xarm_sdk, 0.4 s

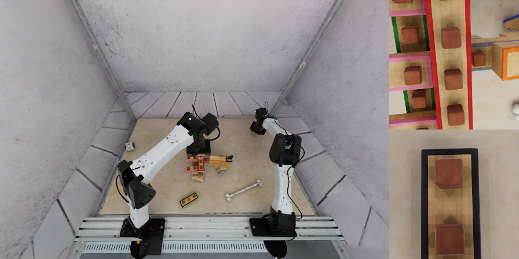R 581 -412 41, 39 -29 -87, -58 -82 1, 31. L 270 35 238, 13 -12 -98, -3 -99 12, 56. Camera -43 62 784, 65 0 -76, 0 -100 0
right.set_servo_cartesian([581.1, -411.7, 41.3, 179.2, -29.0, -34.7])
right.set_gripper_position(285)
left.set_servo_cartesian([270.5, 34.7, 237.5, 173.2, -7.7, -1.1])
left.set_gripper_position(521)

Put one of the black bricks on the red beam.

right.set_servo_cartesian([554.7, -358.4, 111.9, 179.6, -29.8, -20.7])
right.set_gripper_position(0)
left.set_servo_cartesian([228.6, 57.9, 246.9, 172.9, -13.7, -15.6])
left.set_gripper_position(526)
